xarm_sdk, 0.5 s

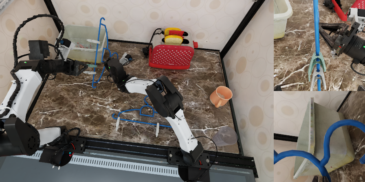R 460 161 139, 86 47 -21, -5 -33 -94, 6. L 322 262 236, 64 -51 -58, -41 -86 30, 84. Camera -148 -47 837, 51 3 -86, 11 -99 3
right.set_servo_cartesian([459.8, 160.6, 139.3, -102.5, -15.4, -57.9])
right.set_gripper_position(59)
left.set_servo_cartesian([322.2, 261.9, 236.1, 153.0, -49.2, -4.5])
left.set_gripper_position(760)

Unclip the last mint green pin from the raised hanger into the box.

right.set_gripper_position(0)
left.set_servo_cartesian([320.2, 263.8, 230.3, 151.5, -47.8, -1.7])
left.set_gripper_position(764)
